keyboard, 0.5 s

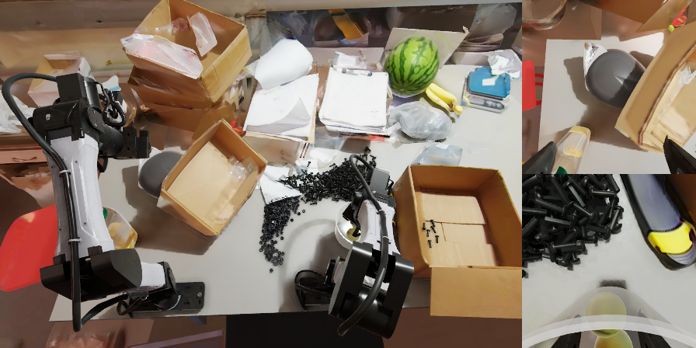R 283 821 369, 20 95 24, 73 2 -68, 47. L -328 553 439, -4 88 48, 100 1 6, 92. Camera 865, -2 83 55, 100 2 0

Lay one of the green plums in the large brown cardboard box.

R> a1 f8 w3
